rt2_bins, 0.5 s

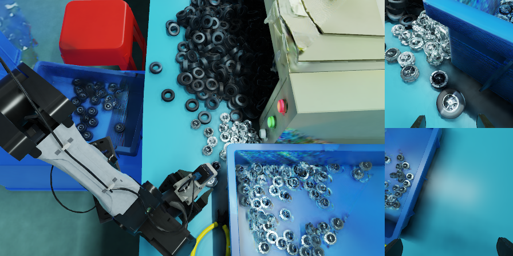R 278 -277 316, 47 0 -88, -2 -100 -2, 92. L 217 118 53, 78 25 -57, 30 -95 -1, 49. Camera 142 -8 744, 14 36 -92, 93 -37 0

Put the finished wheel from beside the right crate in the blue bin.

0 128 128 128 128 128 128 0 134 129 118 127 127 128 121
